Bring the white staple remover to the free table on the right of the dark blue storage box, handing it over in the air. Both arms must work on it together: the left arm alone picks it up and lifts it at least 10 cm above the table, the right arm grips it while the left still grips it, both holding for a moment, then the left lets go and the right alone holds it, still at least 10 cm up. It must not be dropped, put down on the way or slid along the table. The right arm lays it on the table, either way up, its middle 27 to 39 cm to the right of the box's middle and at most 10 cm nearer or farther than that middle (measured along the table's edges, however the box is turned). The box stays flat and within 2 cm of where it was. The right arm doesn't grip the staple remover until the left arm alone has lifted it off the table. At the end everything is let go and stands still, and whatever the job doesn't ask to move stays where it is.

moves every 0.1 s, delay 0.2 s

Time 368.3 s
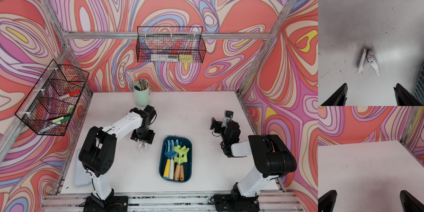C550 R595697387514530594599502485097 L479705354500600500596500471074

L500522510501504499500
L499519507502504499500
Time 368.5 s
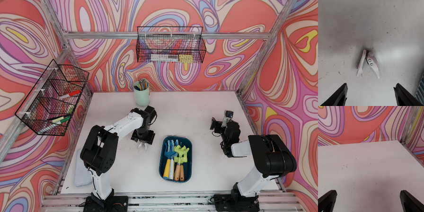C550 R595697387514530594599502485097 L479708355499600499596501471074

L497517504502503499500
L497515503
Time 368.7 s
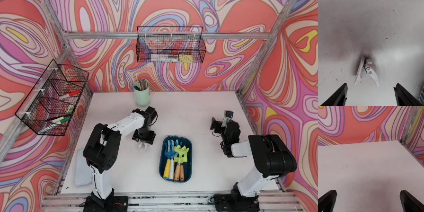C550 R595697387514530594599502485097 L480711356499600499595500469074

L496515503
L496515503
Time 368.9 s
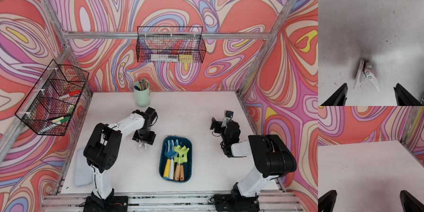C550 R595697387514530594599502485097 L480713356500600500595500468074

L496515501
L496512500
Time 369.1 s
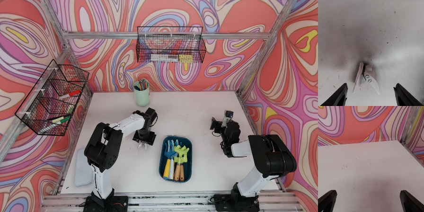C550 R595697387514530594599502485097 L480714357500600500595500468074

L496510500
L496508500
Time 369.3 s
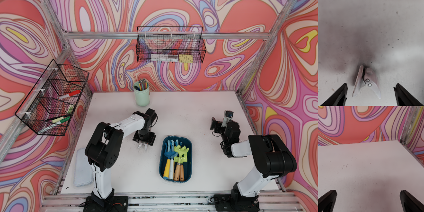C550 R595697387514530594599502485097 L480716357500600500595500468074

L495507500
L495507499
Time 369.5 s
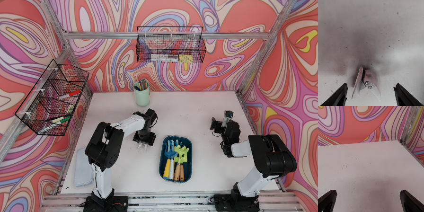C550 R595697387514530594599502485097 L480716357500600500595500468074

L495507498499502501494
L495506498499502501494
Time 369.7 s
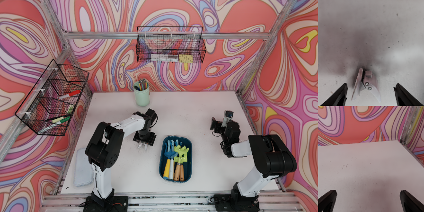C550 R595697387514530594599502485097 L480717358500600501595500468074

L495506498499502501488
L495505499499501500488
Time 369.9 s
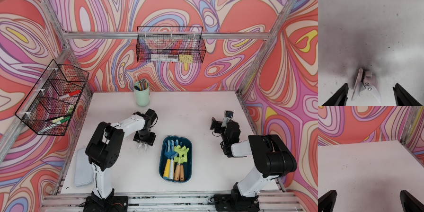C550 R595697387514530594599502485097 L480717358500600501595500468070

L496503500500501500488
L499501500500500500488
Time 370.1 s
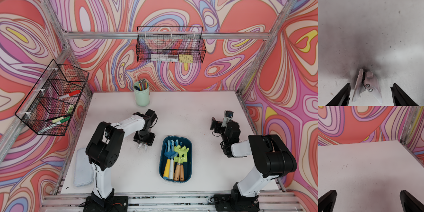C550 R595697387514530594599502485097 L480718357500600500594500467061

L500500500500500500488
L501499500500500500488
